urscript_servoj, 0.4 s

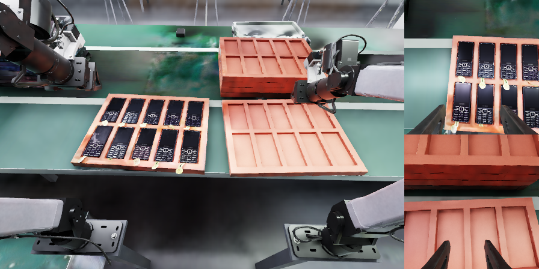R joints 0 87 55 -15 1 -1, 411 -309 121, 68 0 -74, 0 -100 0, 43. L joints 2 71 72 -56 2 1, 318 322 223, 55 1 -83, 1 -100 0, 65. Camera -98 8 544, 62 1 -78, 2 -100 0
servoj([-0.0054, 1.5147, 0.9676, -0.2664, 0.0097, -0.0131]) # right
rq_move(135) # right
servoj([0.0353, 1.2462, 1.2496, -0.9760, 0.0267, 0.0223]) # left
rq_move(74) # left

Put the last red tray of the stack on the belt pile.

servoj([-0.0274, 1.2797, 0.6328, -0.1151, -0.0286, -0.0509]) # right
rq_move(131) # right
rq_move(73) # left
